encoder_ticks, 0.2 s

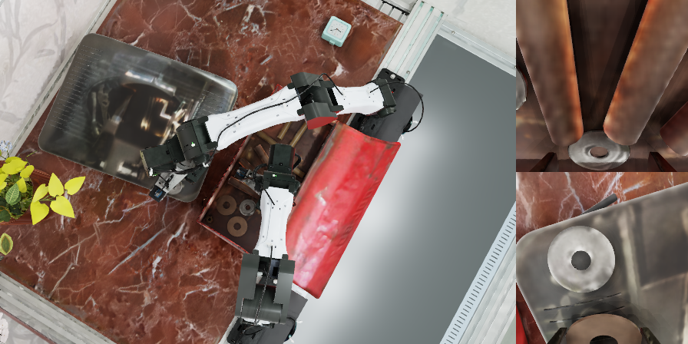R joints 50 135 127 -67 2 -35, 339 88 110, 20 18 -96, 98 -11 18, 51. L joints -68 103 60 -49 4 -68, 98 32 19, -8 0 -100, 0 -100 0, 62. Camera 102 123 1292, 6 -10 -99, -86 -51 0
2615,3581,3495,1283,2070,1647,51,1276,3217,2729,1490,2089,1272,62

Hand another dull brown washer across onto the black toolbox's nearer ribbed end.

2615,3580,3488,1294,2071,1649,39,1281,3220,2720,1500,2090,1277,62
